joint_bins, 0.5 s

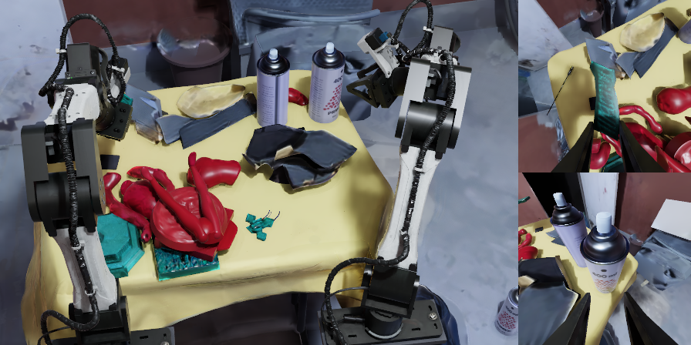R joints -23 124 90 -25 -59 -55, 503 -284 125, 57 70 -44, 77 -64 -2, 44. L joints 1 94 69 -32 8 22, 418 214 144, 54 -13 -83, -37 -93 -9, 34. Camera -576 51 1125, 65 -8 -76, -12 -99 0

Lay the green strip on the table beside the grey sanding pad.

128 128 128 128 128 128 120 154 172 160 110 144 169 75
